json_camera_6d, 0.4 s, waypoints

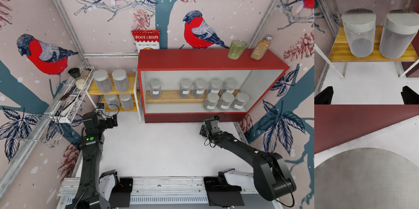R 361 183 884, 28 2 96, 92 29 -27, 80. L -291 66 764, -1 -40 92, 100 -1 1, 92. Camera 883, 0 -65 -76
{"right": {"position": [0.361, 0.183, 0.884], "rotation": [0.280, -0.958, -0.065, 0.919, 0.287, -0.269], "gripper": 0.080}, "left": {"position": [-0.291, 0.066, 0.764], "rotation": [-0.006, -0.916, -0.402, 1.000, -0.010, 0.007], "gripper": 0.092}}

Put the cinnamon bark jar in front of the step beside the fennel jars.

{"right": {"position": [0.364, 0.176, 0.879], "rotation": [0.287, -0.953, -0.100, 0.912, 0.304, -0.275], "gripper": 0.074}, "left": {"position": [-0.291, 0.066, 0.764], "rotation": [-0.006, -0.916, -0.402, 1.000, -0.010, 0.007], "gripper": 0.092}}
